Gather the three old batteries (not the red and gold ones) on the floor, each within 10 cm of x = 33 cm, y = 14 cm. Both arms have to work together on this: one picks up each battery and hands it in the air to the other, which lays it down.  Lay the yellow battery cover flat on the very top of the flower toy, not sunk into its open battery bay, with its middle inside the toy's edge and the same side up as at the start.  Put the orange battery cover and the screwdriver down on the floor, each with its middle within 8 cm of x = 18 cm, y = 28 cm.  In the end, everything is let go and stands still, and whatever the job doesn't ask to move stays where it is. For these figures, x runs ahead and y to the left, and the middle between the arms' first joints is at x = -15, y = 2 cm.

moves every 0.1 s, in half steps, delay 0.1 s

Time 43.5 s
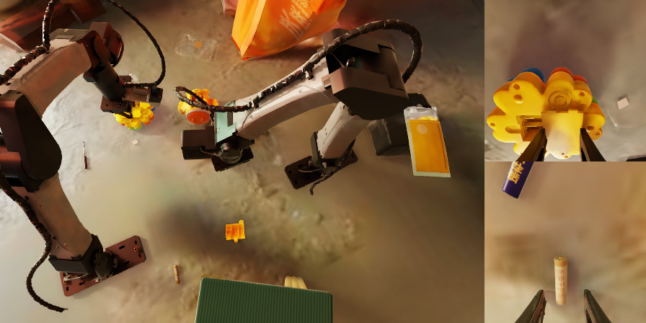C571 R487674313496599516593498536039 L418665346499600500501500400034

R496502503
R495502502
R495502502
R495502502
R495502502
R495502502
R496502503
R496502503
R496502503
R496502503
R496502503
R496502503
R496502505
R495500506
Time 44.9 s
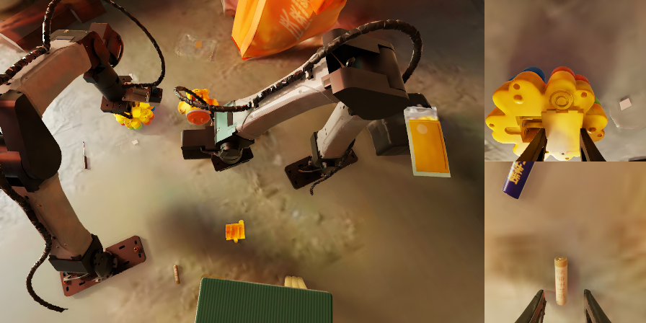C571 R487674313496599516593498536039 L417665346499600501502501400034

R496500507
R497500505
hold
hold
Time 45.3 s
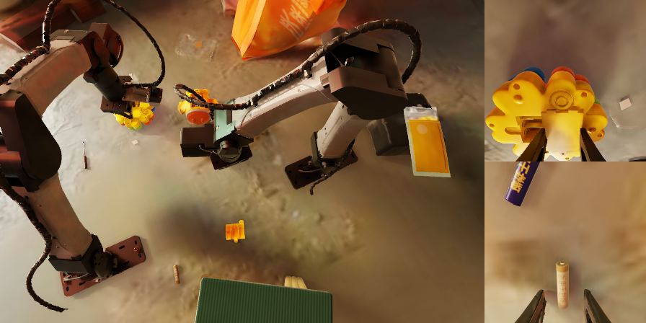C571 R487674314495599516594499535039 L417665346499600501502501400034

hold
hold
R502500501499498497461 L501502498500498500514
R500498500499498497461 L501502498500498500508
R503500499499498497482 L501500498500498500505
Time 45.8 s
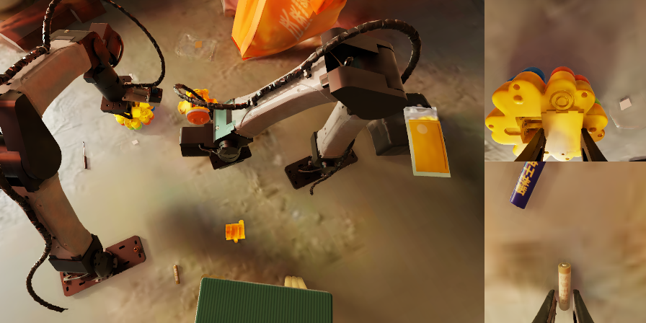C571 R486674314494599516594500535014 L417666346499600500502500400040

R505498498499498497491
R505498498499498497491
R505498498499498497491
R505498498
R504476500499494497491 L502482501
R504452502501488498491 L504466502
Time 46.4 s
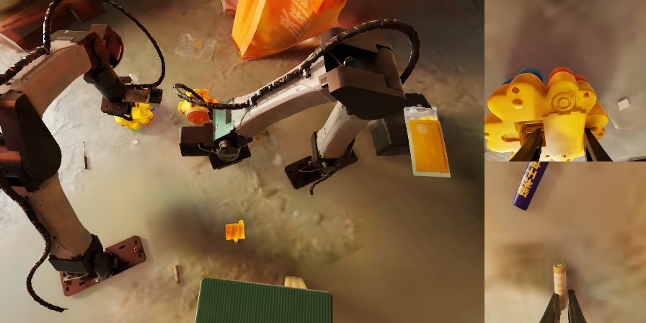C571 R486674314495599516593499536010 L417666346499600500502500400042

R496424509505456504491 L512430493501490494500
R485400513509424513491 L522396486503480486500
R479398516518396518491 L541376471501456470500
R476406517525382517491 L558366455501438456500
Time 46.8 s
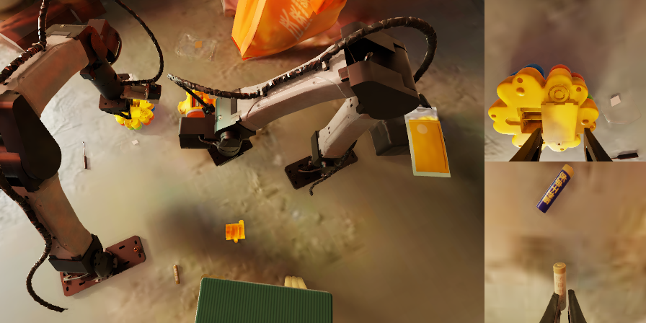C571 R485663315487598517581501559010 L419660344502600498511498401042

R476424517535374515491 L569372445496424445500
R473432518542372514491 L575386443491418440500
R469438518550374516491 L582414437481416435500
R467444517555374516491 L587430436474416434500
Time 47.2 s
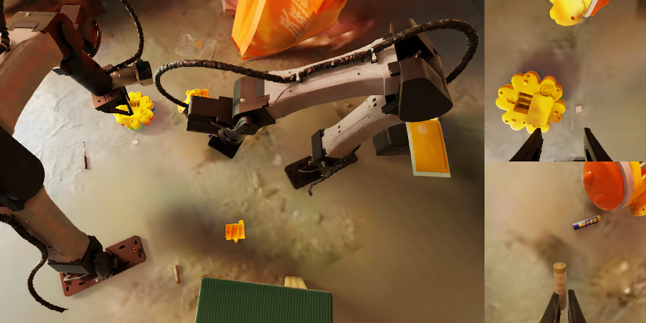C571 R483655317473594519541493591010 L425647338523597501542491409042

R463448516562378515491 L592436440469420431500
R459446516568380515491 L596434449469422431500
R453444515573384515491 L602436456469432431500
R448444515576388517491 L602440459468440433500
